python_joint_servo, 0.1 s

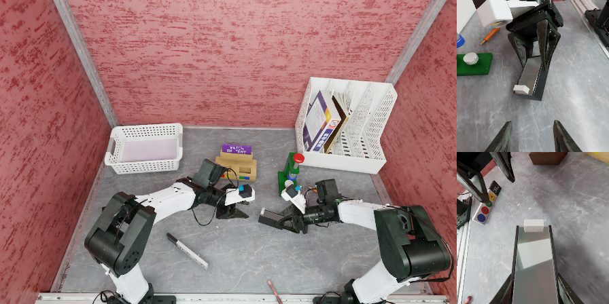R joints 9 94 38 -14 -59 -34, 258 -123 61, 6 86 -50, 82 -33 -46, 44. L joints -31 98 57 -13 47 49, 272 -1 112, -4 -83 -56, -100 8 -4, 44. Camera -128 71 884, 64 -2 -77, 0 -100 2
right.servo_j([0.152, 1.635, 0.662, -0.242, -1.029, -0.586])
right.gripper.move(0.044)
left.servo_j([-0.547, 1.707, 0.990, -0.235, 0.828, 0.854])
left.gripper.move(0.044)

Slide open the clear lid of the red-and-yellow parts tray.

right.servo_j([0.141, 1.633, 0.641, -0.242, -1.042, -0.862])
right.gripper.move(0.000)
left.servo_j([-0.561, 1.751, 0.989, -0.230, 0.823, 0.850])
